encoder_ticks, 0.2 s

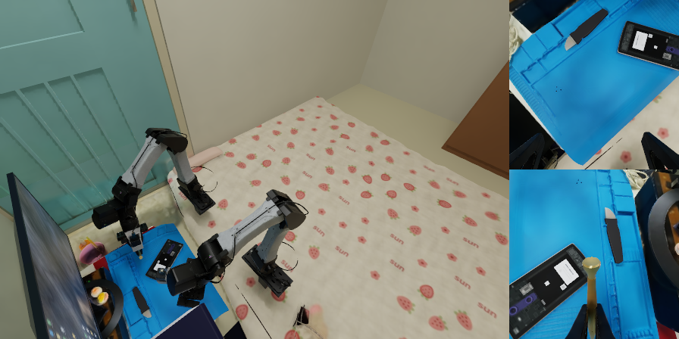R joints 11 91 62 -36 -31 -64, 336 -93 114, 24 58 -78, 97 -19 16, 9. L joints -11 71 57 -51 16 31, 273 150 149, 34 -34 -87, -71 -71 0, 94. Camera 283 483 997, -46 -49 -74, -73 68 0
2176,3088,2751,1637,1696,1318,9,1922,2859,2692,1473,2231,2395,94

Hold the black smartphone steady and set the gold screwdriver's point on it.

2217,3159,2886,1557,1859,1303,0,1921,2845,2685,1465,2234,2396,95
